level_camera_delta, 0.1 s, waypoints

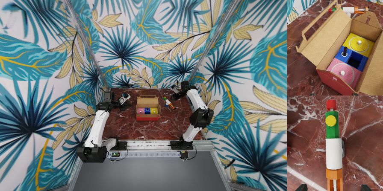R 333 688 525, -27 91 32, 87 9 48, 58. L -114 589 379, 73 53 43, 51 0 -86, 38. Camera 890, 1 78 63, 100 -2 0

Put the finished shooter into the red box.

R497511501505497503501 L500500500500500500500
